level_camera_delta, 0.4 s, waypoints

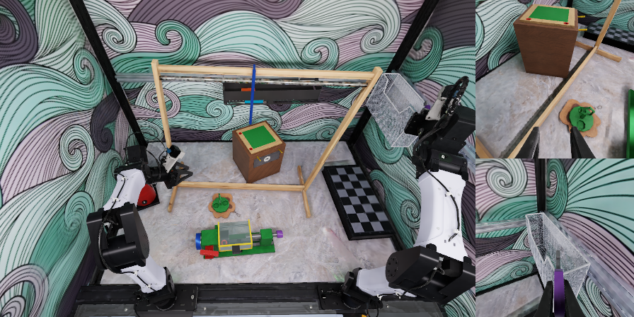R 561 415 535, 42 9 90, 91 -5 -42, 7. L -191 677 513, 77 45 46, 54 -5 -84, 30. Camera 888, 0 76 65, 100 0 0

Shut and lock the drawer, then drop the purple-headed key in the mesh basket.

R508497516498499506493 L500500500500500500499
